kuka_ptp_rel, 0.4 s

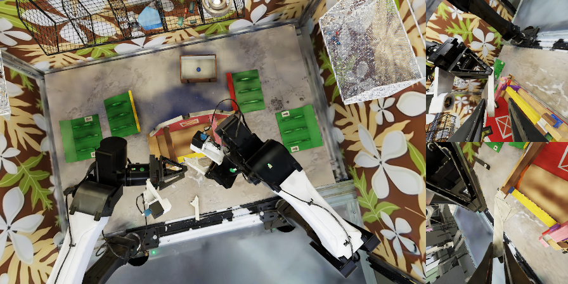R joints 30 89 94 -80 -38 -3, 211 -54 273, -15 62 -77, 57 -57 -58, 14. L joints -26 84 71 -42 65 113, 229 23 276, -17 -92 -35, -42 39 -82, 37. Camera 248 -70 867, 8 -2 -100, -21 -98 0

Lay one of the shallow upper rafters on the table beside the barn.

R: PTP_REL {A1 0.00, A2 0.03, A3 -0.24, A4 -0.09, A5 0.29, A6 -0.11}
R: GRIP(0.0)
L: PTP_REL {A1 -0.03, A2 2.56, A3 2.94, A4 -0.38, A5 -0.07, A6 -0.02}
L: GRIP(38.0)
